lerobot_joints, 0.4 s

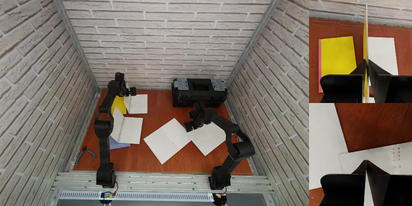R joints 12 100 66 -44 -1 -12, 342 -231 52, 19 7 -98, 39 -92 1, 0. L joints -3 130 122 -50 2 -7, 564 275 141, 52 -5 -85, 5 -100 9, 2. Camera -122 52 890, 63 0 -78, 1 -100 1
{"right_j1.pos": 11.5, "right_j2.pos": 100.1, "right_j3.pos": 66.0, "right_j4.pos": -44.4, "right_j5.pos": -1.5, "right_j6.pos": -11.7, "right_grip.pos": 0, "left_j1.pos": -2.5, "left_j2.pos": 129.7, "left_j3.pos": 121.8, "left_j4.pos": -50.5, "left_j5.pos": 1.7, "left_j6.pos": -6.9, "left_grip.pos": 2}

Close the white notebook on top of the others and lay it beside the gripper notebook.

{"right_j1.pos": 13.7, "right_j2.pos": 101.6, "right_j3.pos": 67.7, "right_j4.pos": -45.8, "right_j5.pos": -1.0, "right_j6.pos": -9.9, "right_grip.pos": 0, "left_j1.pos": -5.6, "left_j2.pos": 130.4, "left_j3.pos": 122.9, "left_j4.pos": -51.2, "left_j5.pos": -4.6, "left_j6.pos": -6.9, "left_grip.pos": 0}
